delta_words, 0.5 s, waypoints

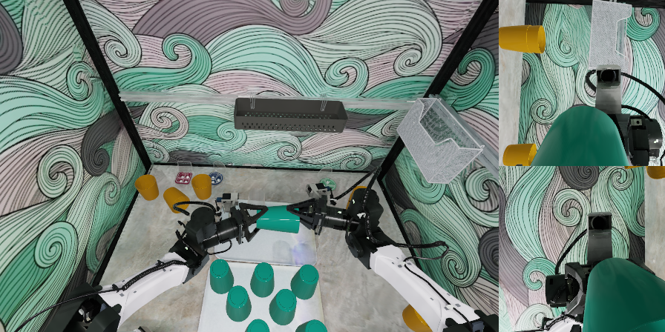R 119 553 362, -97 5 25, 4 100 -7, 6. L 44 590 364, 91 4 42, 2 -100 4, 64. Camera 852, 1 72 69, 100 -1 0

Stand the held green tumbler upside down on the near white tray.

R right 2 up 2 away 1 cw 1 tipleft 1 open 30 L up 7 near 1 tipaway 1 tipright 1 close 40
